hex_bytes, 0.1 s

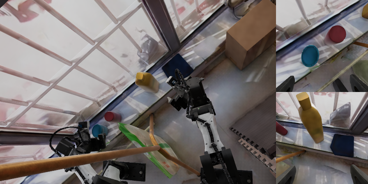R -167 1192 222, -63 64 44, 62 7 78, 94. L -568 1242 25, 1 87 49, 99 -6 9, 94. Camera 1429, -27 95 18, 96 28 0

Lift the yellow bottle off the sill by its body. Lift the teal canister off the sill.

7EB8019478E488578100073D7A08847FE81D7F7000
